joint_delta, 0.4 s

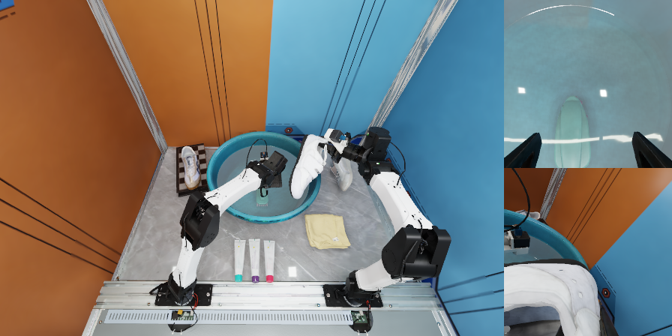R joints -2 89 81 -6 -50 -44, 450 -197 349, 66 74 -16, 68 -50 53, 22. L joints -42 118 108 -49 -18 -40, 416 -1 139, 53 -7 -84, 1 -100 9, 83. Camera -124 57 882, 64 1 -77, 1 -100 0

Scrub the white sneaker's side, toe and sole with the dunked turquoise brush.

R496504513463485498478 L498518499471484514499
